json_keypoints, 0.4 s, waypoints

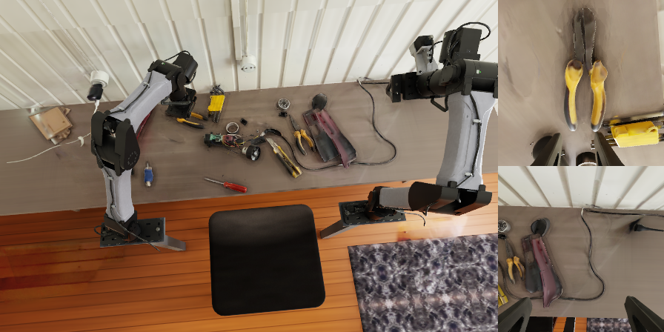R 278 -440 302, 48 1 -88, 2 -100 0, 92. L 383 195 77, 5 -3 -100, 92 -39 5, 33. Camera -148 14 1011, 32 -2 -95, -8 -100 -1
{"right": {"points": [221.1, -441.0, 407.5, 277.1, -384.0, 301.9, 279.8, -496.0, 302.4]}, "left": {"points": [377.4, 198.3, 196.6, 407.1, 184.9, 78.2, 358.5, 205.6, 75.5]}}

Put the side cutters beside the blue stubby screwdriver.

{"right": {"points": [221.0, -441.0, 407.5, 277.0, -384.0, 301.9, 279.8, -496.0, 302.4]}, "left": {"points": [377.1, 192.0, 187.0, 400.4, 182.8, 66.8, 351.5, 201.4, 67.3]}}
